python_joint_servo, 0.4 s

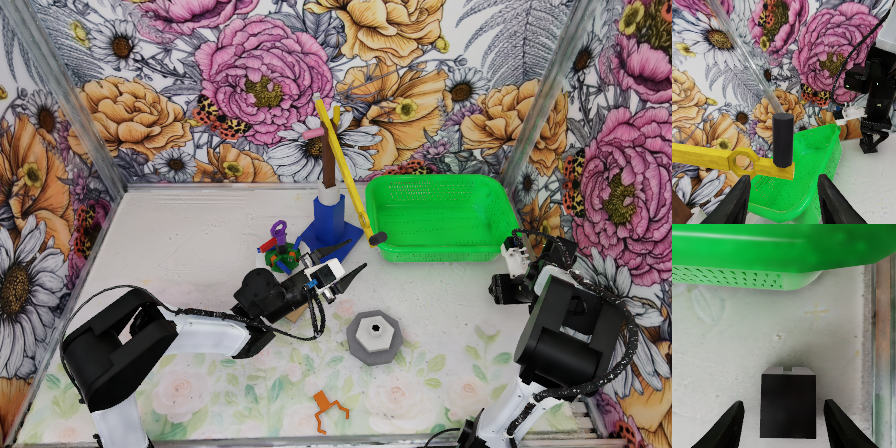R joints -31 101 58 -21 -17 -31, 361 -463 38, 51 4 -86, 7 -100 0, 58. L joints -48 105 48 71 13 29, 309 -93 251, 47 -85 23, -69 -52 -51, 49. Camera -145 -50 876, 65 -1 -76, -2 -100 0
right.servo_j([-0.543, 1.761, 1.006, -0.371, -0.304, -0.540])
right.gripper.move(0.058)
left.servo_j([-0.831, 1.832, 0.835, 1.238, 0.226, 0.500])
left.gripper.move(0.049)

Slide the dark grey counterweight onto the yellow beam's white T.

right.servo_j([-0.538, 1.789, 1.015, -0.358, -0.287, -0.532])
right.gripper.move(0.060)
left.gripper.move(0.050)
